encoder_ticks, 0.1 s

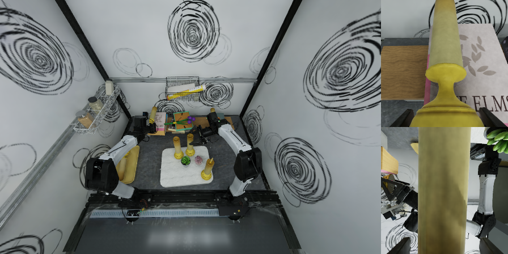R joints 17 99 87 -56 -68 111, 297 -42 270, -16 93 -34, -98 -17 -2, 74. L joints -9 90 66 -12 -8 -6, 456 257 209, 81 3 -58, 3 -100 0, 70. Camera -110 -40 885, 63 -1 -78, -1 -100 0
2241,3175,3040,1408,1270,3308,74,1942,3070,2796,1908,1954,1984,70

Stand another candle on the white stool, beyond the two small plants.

2239,3178,3043,1398,1269,3301,74,1942,3073,2799,1909,1954,1984,53
